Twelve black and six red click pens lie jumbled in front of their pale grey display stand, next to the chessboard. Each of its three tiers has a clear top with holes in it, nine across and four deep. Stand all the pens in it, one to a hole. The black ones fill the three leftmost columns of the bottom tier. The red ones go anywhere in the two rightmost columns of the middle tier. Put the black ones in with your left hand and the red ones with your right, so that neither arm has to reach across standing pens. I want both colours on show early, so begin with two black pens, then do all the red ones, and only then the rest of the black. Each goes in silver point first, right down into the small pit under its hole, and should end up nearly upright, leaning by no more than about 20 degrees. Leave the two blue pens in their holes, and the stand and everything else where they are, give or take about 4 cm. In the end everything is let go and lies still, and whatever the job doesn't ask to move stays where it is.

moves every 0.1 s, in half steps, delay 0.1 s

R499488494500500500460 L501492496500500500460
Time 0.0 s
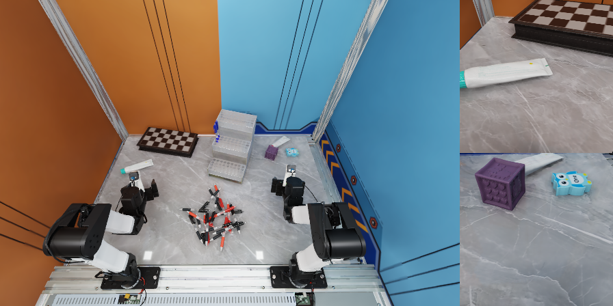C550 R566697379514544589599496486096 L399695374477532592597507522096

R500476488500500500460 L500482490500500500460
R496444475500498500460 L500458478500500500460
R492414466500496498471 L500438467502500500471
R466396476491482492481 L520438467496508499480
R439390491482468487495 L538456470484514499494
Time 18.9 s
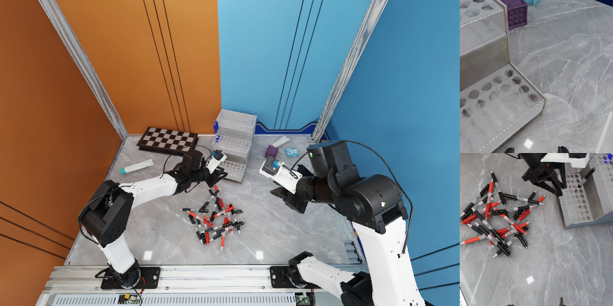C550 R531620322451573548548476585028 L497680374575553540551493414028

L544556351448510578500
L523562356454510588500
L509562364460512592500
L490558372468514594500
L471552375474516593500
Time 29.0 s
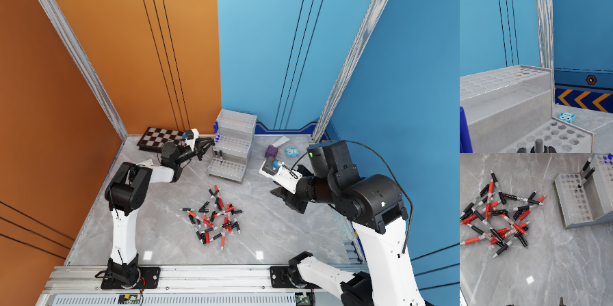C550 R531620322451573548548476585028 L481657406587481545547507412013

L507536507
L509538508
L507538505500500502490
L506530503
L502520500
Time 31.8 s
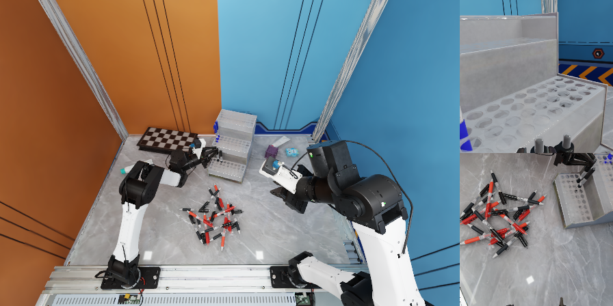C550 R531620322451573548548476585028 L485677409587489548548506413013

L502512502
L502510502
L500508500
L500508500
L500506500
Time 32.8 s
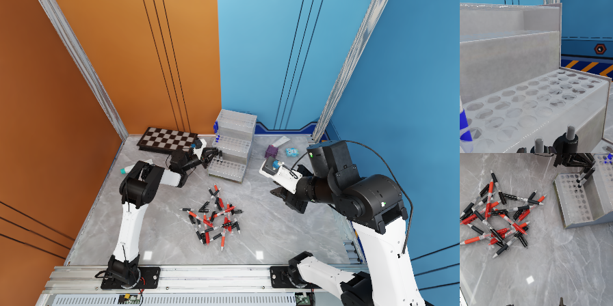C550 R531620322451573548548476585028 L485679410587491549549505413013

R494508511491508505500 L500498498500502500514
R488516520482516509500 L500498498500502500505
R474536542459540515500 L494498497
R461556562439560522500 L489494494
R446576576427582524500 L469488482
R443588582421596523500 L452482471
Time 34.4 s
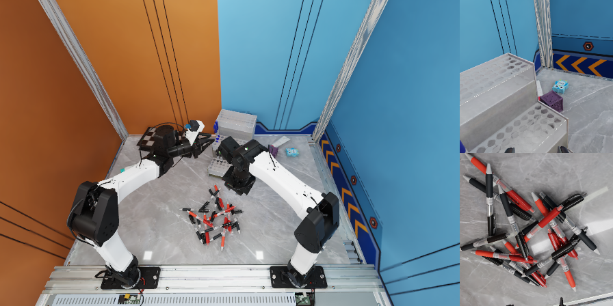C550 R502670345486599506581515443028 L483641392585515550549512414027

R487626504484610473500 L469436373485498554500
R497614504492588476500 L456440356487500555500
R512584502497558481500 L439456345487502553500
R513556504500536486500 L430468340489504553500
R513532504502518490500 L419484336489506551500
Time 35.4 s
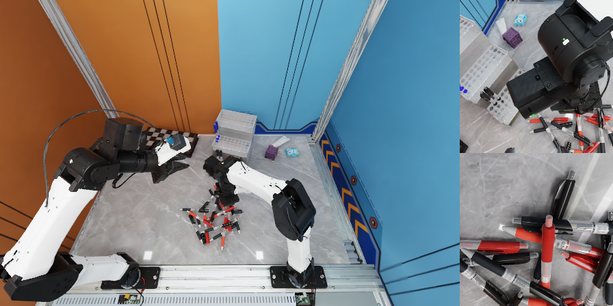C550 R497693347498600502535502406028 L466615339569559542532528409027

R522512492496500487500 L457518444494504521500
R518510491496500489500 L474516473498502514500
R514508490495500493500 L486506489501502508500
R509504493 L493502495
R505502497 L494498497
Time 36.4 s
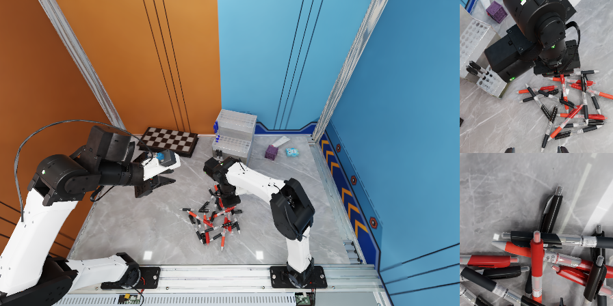C550 R499694346504600501534499406028 L459618330562568538526528408027

L498496498
L498496498
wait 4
R498506500
R500514500
R500532502
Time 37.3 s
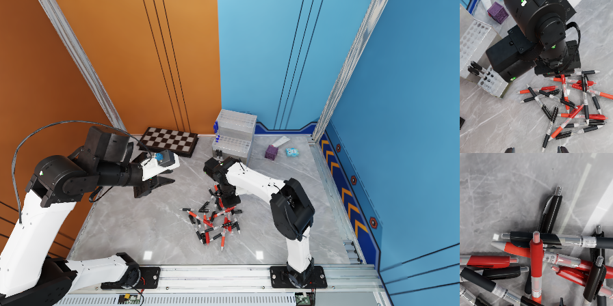C550 R500695345504600500534499406028 L459617329563568539526529408027

R497544504
R493552507
R490556508
R488550512503498505500
R488542512505498505500
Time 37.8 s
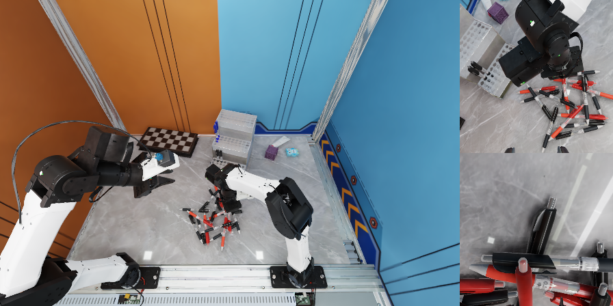C550 R501704344506600499534497406028 L459617329563568539526529408027

R486528512505498505500
R488518510505498505500
R490510510
R492506509
R495504507
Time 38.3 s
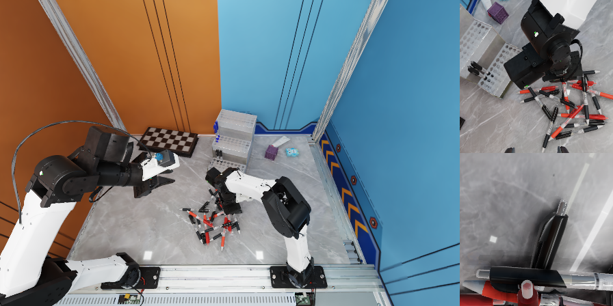C550 R500708345504600500534499406028 L459617329563568539526529408027

R495504505
R495504503
R497504504
R497504504
hold
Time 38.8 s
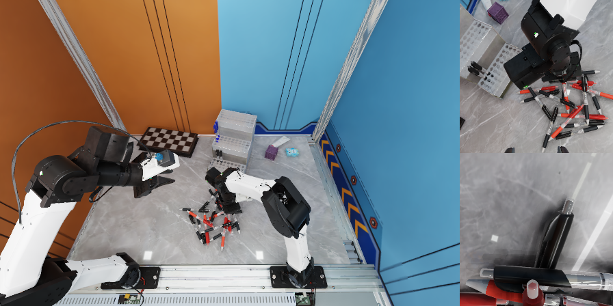C550 R500709345504600501535499406028 L459617329563568539526529408027

hold
hold
hold
hold
R500498500500500500478
R500498500500500500478
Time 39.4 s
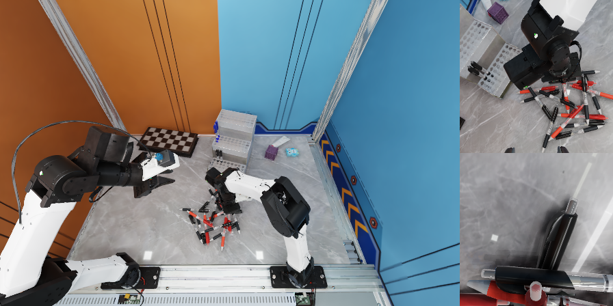C550 R499709346504600501535500406022 L459617329563568539526529408027

R500498500500500500490
hold
hold
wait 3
R504496501500500498490
R506494501501500494490
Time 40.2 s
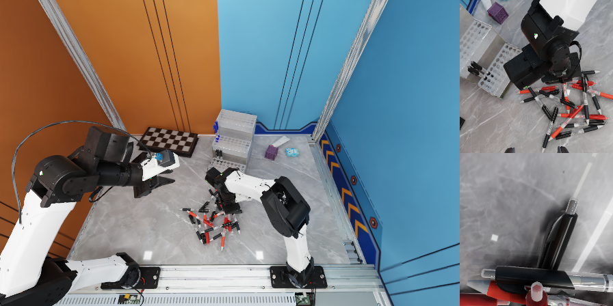C550 R499709346504600501535500406010 L459617329563568539526529408027

R519488505502500490490
R532484512504500487490
R546482518504500487490
R557482524506500487490
R557482522506502487490
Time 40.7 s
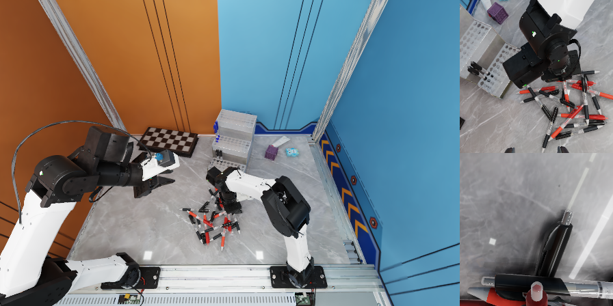C550 R502709346507600501535498407010 L459617329563568539526529408027

R552482517506500489490
R537484506506500491490
R526486502505498493490
R520486499505500495490
R518488499505500495490
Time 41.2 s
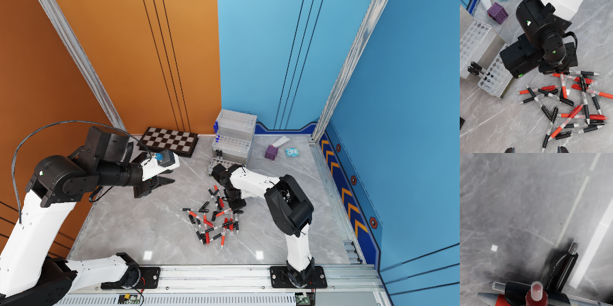C550 R507708349509600502535498406010 L459617329563568539526529408027

R518488499505500495490
R516488501505500495490
R514488502
R508490501
R504492501
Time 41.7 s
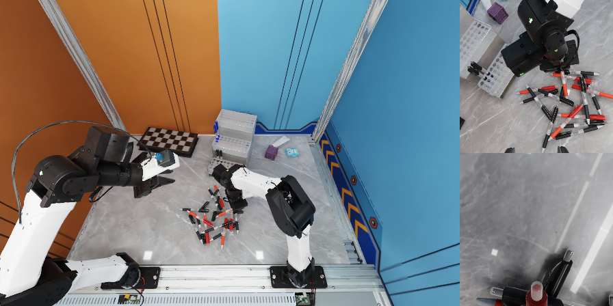C550 R509707349512599503535499406010 L459617329563568539526529408027

R498494500
R496496501
R496498501
R496500501
R496500501
R494500501
R494500501
R494500501
R494500501
R496500501
R496486499
R496472499
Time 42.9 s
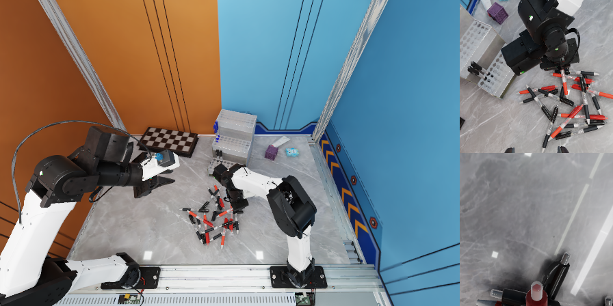C550 R510706349513599504535499406010 L459617329563568539526529408027

R485448516502486511490
R472428532509474520490
R454426565524444535490
R442432591537420545490
R436432613557402546490
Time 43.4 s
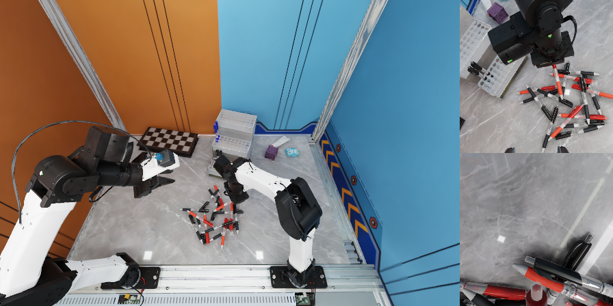C550 R506697355500599511547510412010 L459617329563568539526529408027

R433428627574390543490
R438412625590388534490
R439390628605388526490
R449366621617394514490
R459350611629400506490
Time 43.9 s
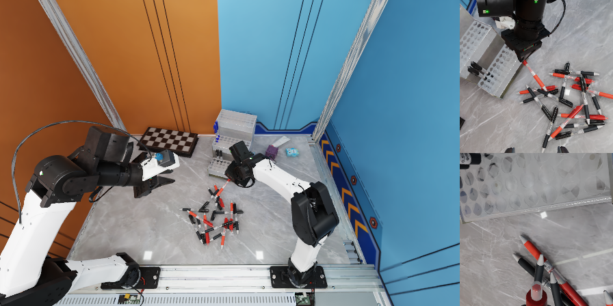C550 R501684375464585538579550465010 L459617329563568539526529408027

R473336595637410495490
R484328582642416488490
R495322564645426480490
R501320551648434475490
R508344522630444474490
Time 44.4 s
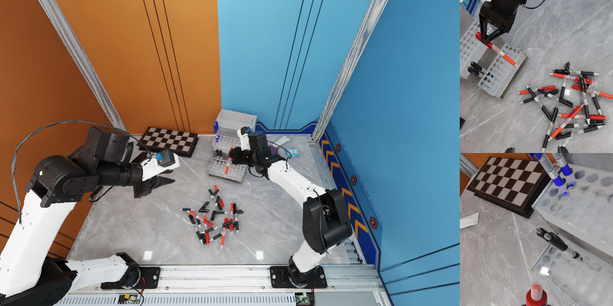C550 R501661391441550563580542542010 L459617329563568539526529408027

R512366502614448475490
R539384511589466481490
R564394527569480490490
R574414555552496495490
R569420573543504499490
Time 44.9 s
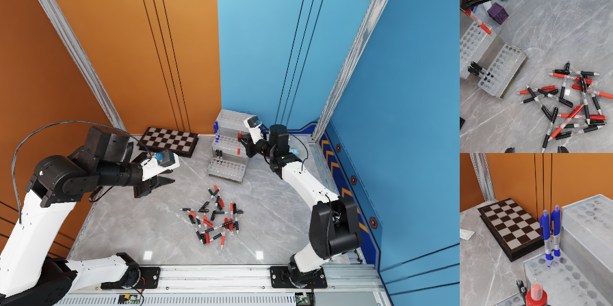C550 R512643396432524570572502569010 L459617329563568539526529408027

R527454578532500502490
R497502577518496501490
R480530559508492501490
R480526545504492501490
R483498528510494502490
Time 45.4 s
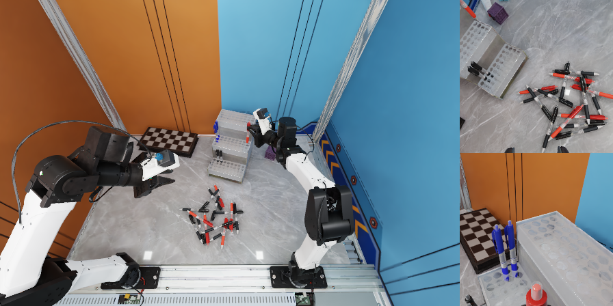C550 R520643409435520574575496567010 L459617329563568539526529408027

R487474518514494502490
R488474512514494502490
R488478510514494502490
R488482510512494502490
R488482510512494502490
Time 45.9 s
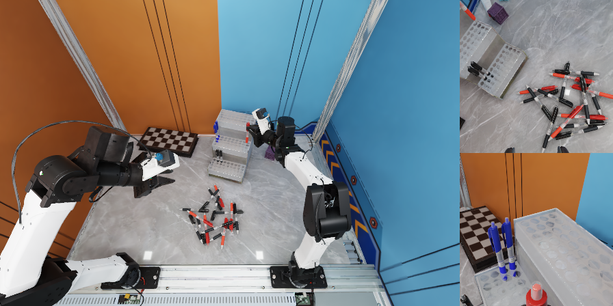C550 R519643410435519573574496567010 L459617329563568539526529408027

R490484510512496502490
R492488509508498501490
R493494503
R494496501
R496498499
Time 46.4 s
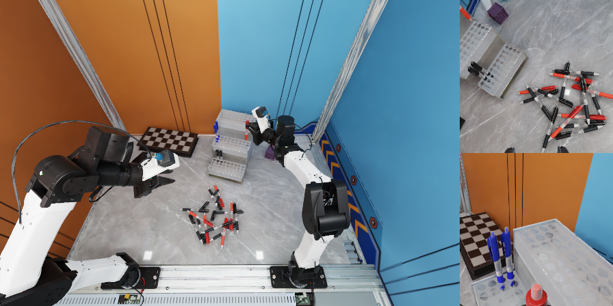C550 R519641412433515573573493568010 L459617329563568539526529408027

R496500499
hold
hold
R500504500
R500504500
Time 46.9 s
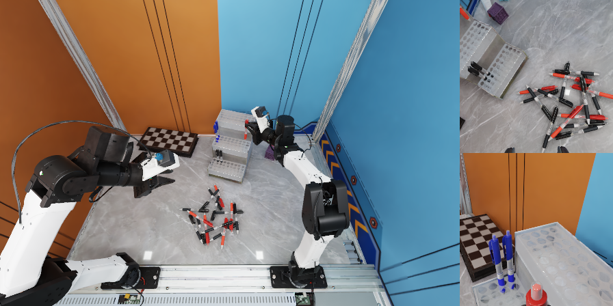C550 R518641412433515573573493568010 L459617329563568539526529408027

R502504500
R500510502500500502490
R499516504
R499530506501500504490
R499544508503500507490
R499552506501500506490
R499552504501498506490
R500534500
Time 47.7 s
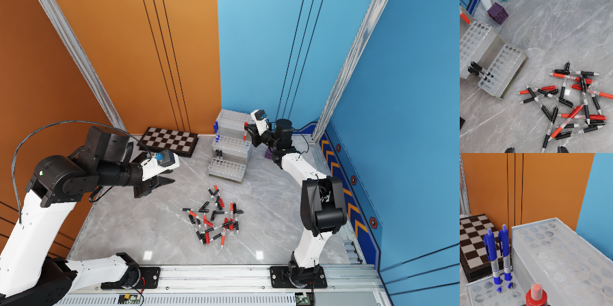C550 R518646414433513573573492568010 L459617329563568539526529408027

R500520498
R501510496
R503510496
R503516494
R503520494493500503490
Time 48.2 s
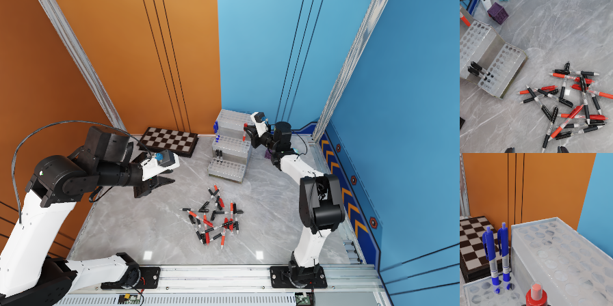C550 R517647414432509573572491568010 L459617329563568539526529408027

R503520494494500501490
R503518496494500501490
R502510498
R502504498
R504504501
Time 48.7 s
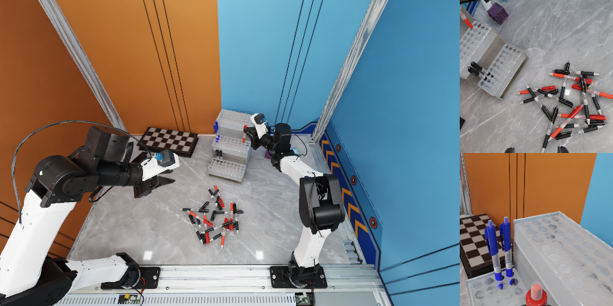C550 R517649413432511573572493569010 L459617329563568539526529408027

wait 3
R502504500
R502506502
R501516504
R501522506498502500490
R499528508496502499490
R500528512494502499490
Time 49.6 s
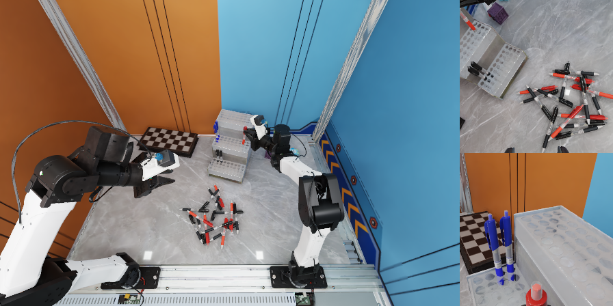C550 R517652414432512572572494569010 L459617329563568539526529408027

R501526516488502498490
R501526520482502497490
R498524522478502496490
R498518522476500496490
R501516516482502497490
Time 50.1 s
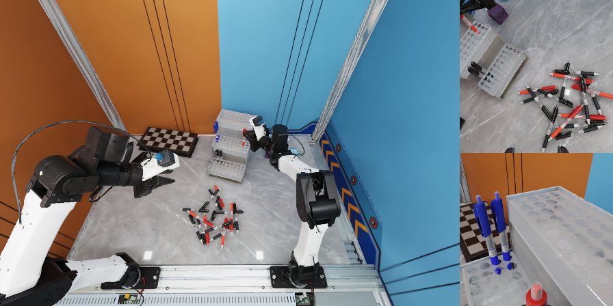C550 R517658416432518571572499569010 L459617329563568539526529408027

R502518513486502498490
R501516506490500498490
R501512506
R501506504
R499504504
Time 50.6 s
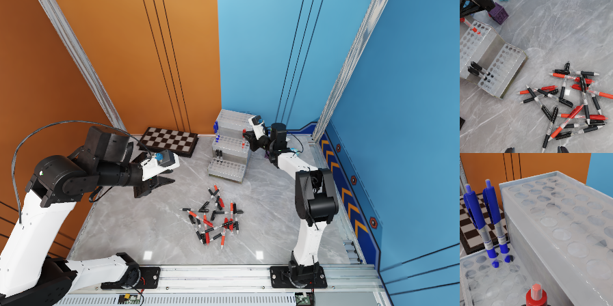C550 R517660418433523570573502569010 L459617329563568539526529408027

R499504504
R497504504
R497504504
R500502502
hold
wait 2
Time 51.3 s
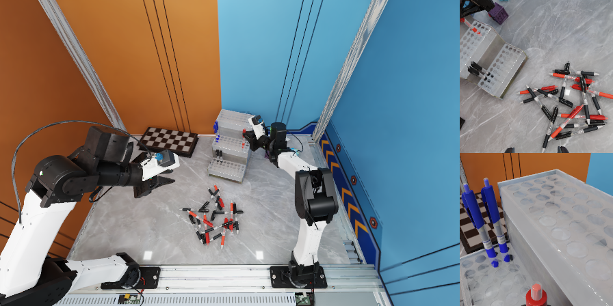C550 R517661418433524570573503569010 L459617329563568539526529408027

hold
hold
R498502500500500500514
R498502500500500500508
R500502500500500500506
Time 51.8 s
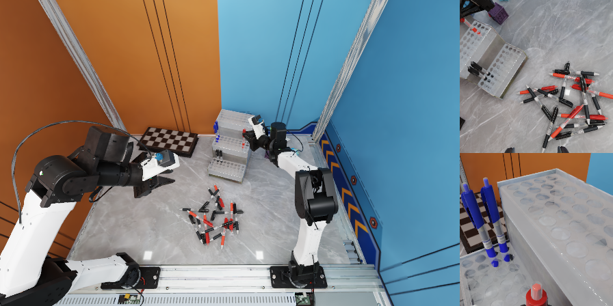C550 R517661418433525570572503569016 L459617329563568539526529408027

R502496500
R500492502
R500492502
R500492502
R505490497
R509488493
R522480479
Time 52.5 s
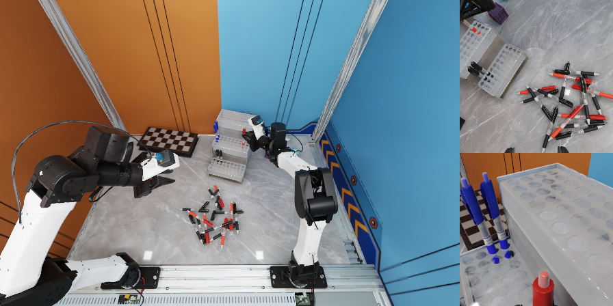C550 R517662418433526569572504569018 L459617329563567539526529408027

R533474463
R523476439497496491510
R505472424497490483510
R462496404489476468505
R428534388481466456500
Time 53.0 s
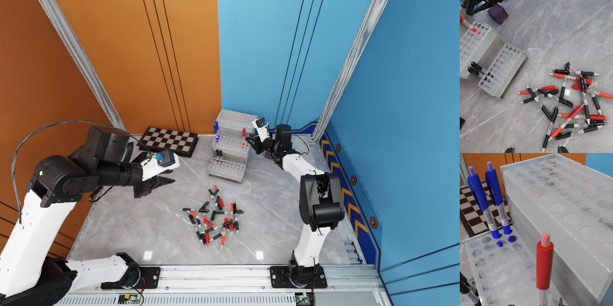C550 R521661412433530568572503569027 L459617329563567539526529408027

R407566366473456445500
R409576354472454440500
R424566353476454439500
R436554353482454440500
R438548353486452443500
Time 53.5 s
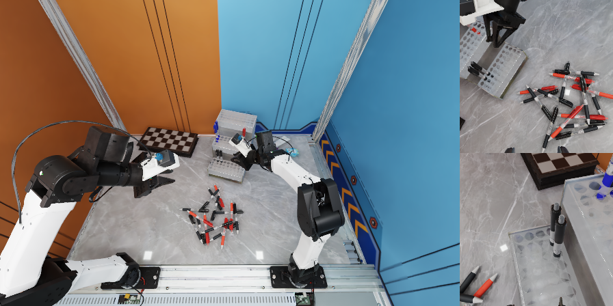C550 R502673388431559541549498587027 L459617329563567539526529408027

R442550352488452443500
R452550346489450443500
R462548343492448442500
R481544340494444440500
R493540339496440438500
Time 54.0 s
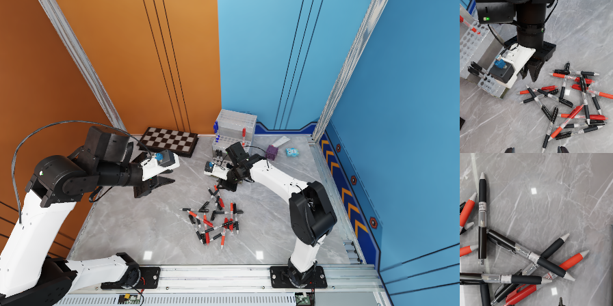C550 R486684359445582512516496599027 L459617329563567539526529408027

R513538342498438439500
R527538346499436437500
R537544381499448447500
R541550414501458458500
R540550454501476470500
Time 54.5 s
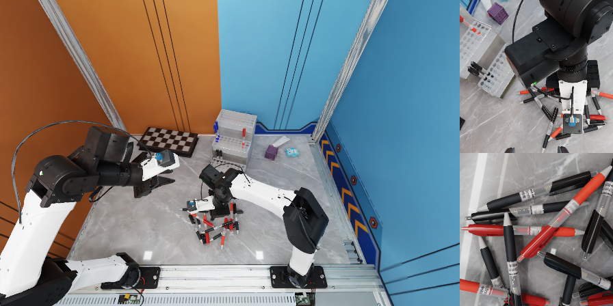C550 R483691331470595496476497597027 L459617329563567539526529408027

R539552472498486477500
R531536483497492483500
R522522488498494487500
R518512489500494490500
R518510487500494490500
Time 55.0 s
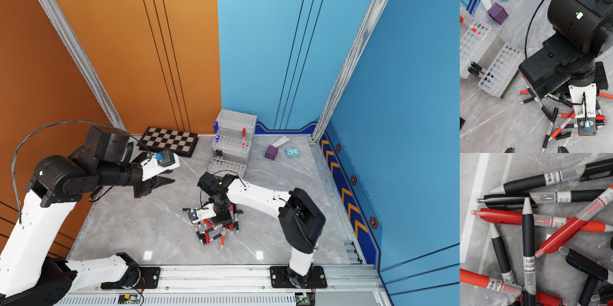C550 R485696329478597495470498595027 L459617329563567539526529408027

R518510487498494489500
R519510485497494491500
R517510485497496491500
R515508486497496493500
R510504492497498495500
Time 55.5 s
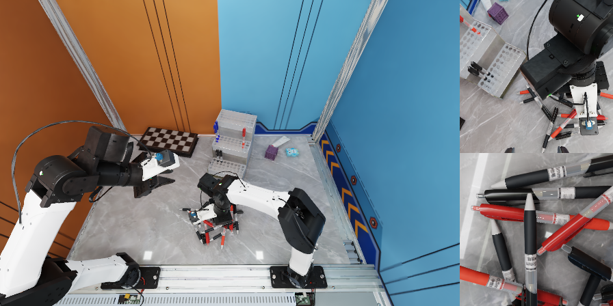C550 R487697328480598495469499595027 L459617329563567539526529408027

R505500497
hold
hold
hold
hold
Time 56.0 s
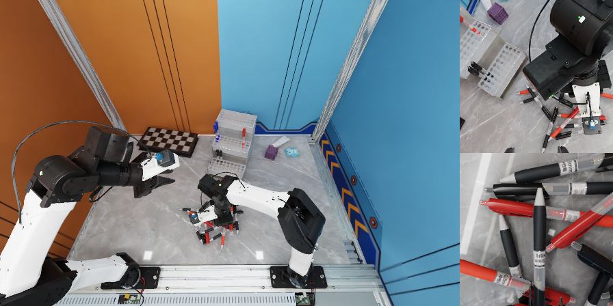C550 R488698327482598494468500595027 L459617329563567539526529408027

hold
R498506502
R496514501
R496532501502498502500
R493548503
R493558503
R489558506
R486548508505498505500
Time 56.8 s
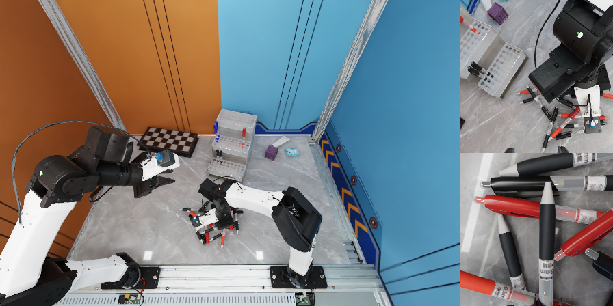C550 R489705326484598492467502594027 L459617329563567539526529408027

R486538510505498507500
R486526508505498507500
R489518506505500507500
R489510504
R491506505
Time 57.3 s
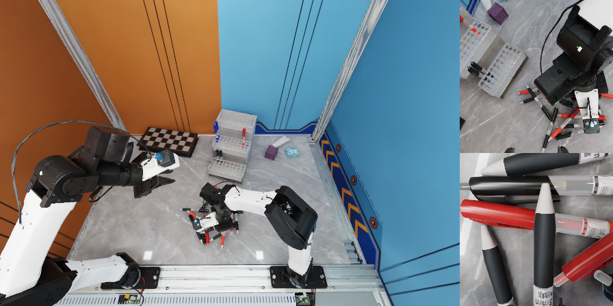C550 R488712327483598493467501594027 L459617329563567539526529408027

R493504503
R494504501
R496504501
R496502501
R498502500
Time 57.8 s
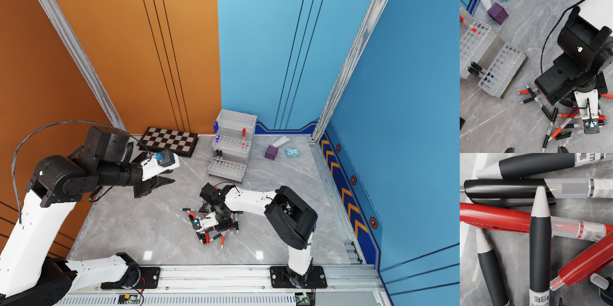C550 R488712327482598494467500594027 L459617329563567539526529408027

hold
hold
hold
hold
hold
R498500500498500500479
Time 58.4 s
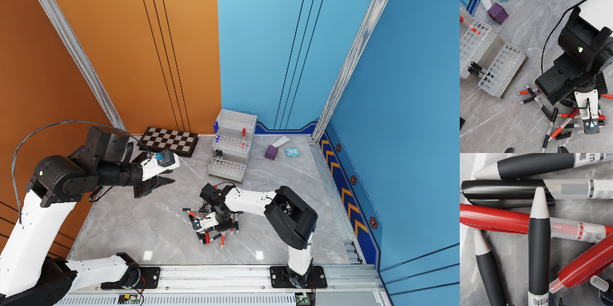C550 R487712327481598494467499594027 L459617329563567539526529408027

R498500500498500500479
R498500500500500500490
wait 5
R498490500
R500484500
R493454503500508498490
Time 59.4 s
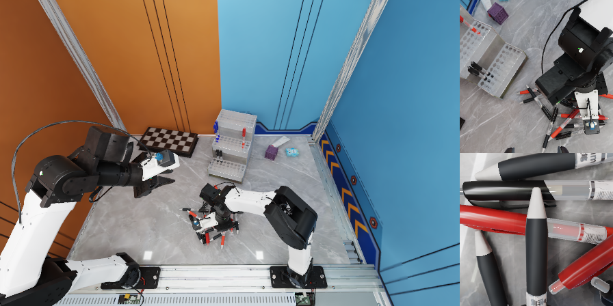C550 R487712327481598494466499594010 L459617329563567539526529408028

R491428507500518498490
R470404511505546495490
R459394511510570492490
R426404507525588498490
R401422507536600504490
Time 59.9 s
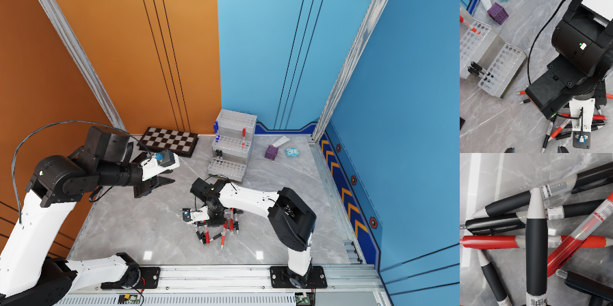C550 R479699328481598501485496599010 L459617329563567539526529408028

R383444498542604515490
R368452498546606528490
R376462501536600537490
R377466507529594546490
R405516534500582535490
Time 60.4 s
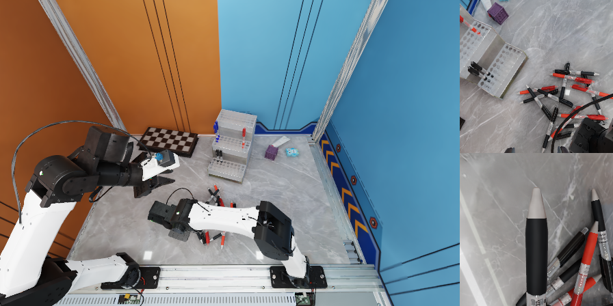C550 R452691320479593531535477591010 L459617329563567539526529408028

R426562552474568520490
R455600559460552509490
R478618555453540502490
R496598534465526502490
R492570513479514506490
